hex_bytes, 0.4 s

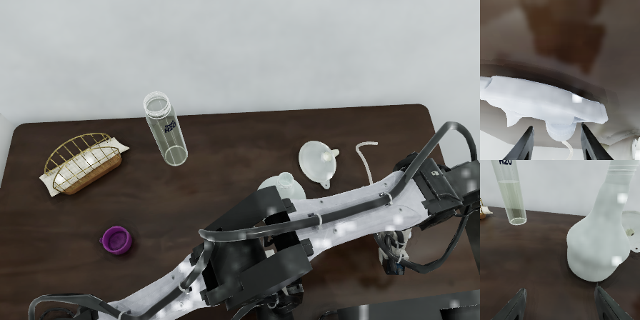R 28 668 139, -17 21 96, 98 -5 18, 65. L 255 689 234, 7 94 34, -100 6 2, 45. Camera 720, -1 90 43, 100 1 0

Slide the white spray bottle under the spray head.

80080080080080080047282E81B8667C28148157F9
